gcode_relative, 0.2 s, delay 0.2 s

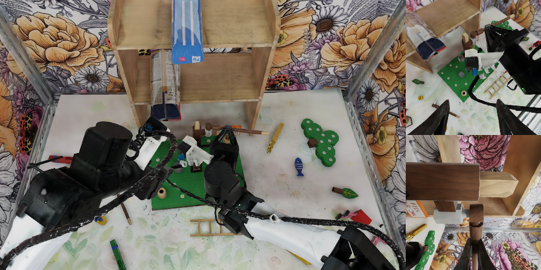R 408 -62 274, 98 -19 -1, 1 1 100, 8. L 287 101 338, 54 -47 -70, -65 -76 0, 62. Camera -8 14 926, 53 -2 -85, -2 -100 1

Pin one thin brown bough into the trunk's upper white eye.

T1 G91 G1 X-0.5 Y0.7 Z-6.0 A-0.7 B0.3 C0.0 S0.3
T2 G91 G1 X0.0 Y0.0 Z0.0 A0.0 B0.0 C0.0 S62.9
